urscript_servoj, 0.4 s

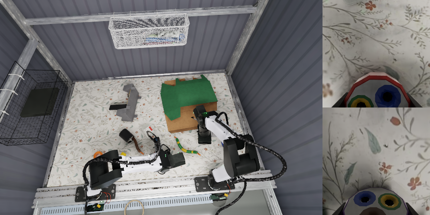R joints 10 89 51 -56 8 107, 234 -290 35, -3 -15 -99, -99 14 1, 64. L joints -77 115 75 -48 -30 -87, 163 -32 18, 50 8 -86, 18 -98 1, 64. Camera -87 -37 962, 51 -2 -86, -7 -100 -1
servoj([0.1673, 1.5493, 0.8986, -0.9689, 0.1400, 1.8722]) # right
rq_move(80) # right
servoj([-1.3517, 1.9998, 1.3030, -0.8334, -0.5229, -1.5237]) # left
rq_move(80) # left

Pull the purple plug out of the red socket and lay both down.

servoj([0.1746, 1.5515, 0.8893, -0.9548, 0.1671, 1.8789]) # right
rq_move(176) # right
servoj([-1.3515, 2.0020, 1.3006, -0.8390, -0.5260, -1.5287]) # left
rq_move(175) # left
